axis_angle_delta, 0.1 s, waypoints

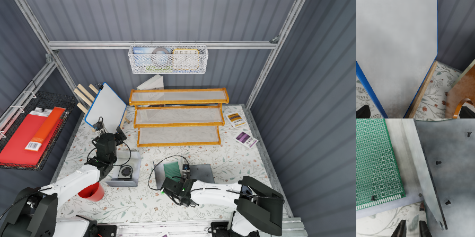R 181 -95 32, 46 -4 -89, -9 -100 0, 15. L 407 269 191, 92 29 -28, 35 -91 21, 92. Camera -79 -46 880, 63 -3 -77, -3 -100 1

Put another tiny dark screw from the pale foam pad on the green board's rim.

right position: 0.1 -0.3 0.0; rotation: -0.16 0.11 -0.98 30.1; gripper: 1.6
left position: 0.0 0.0 0.0
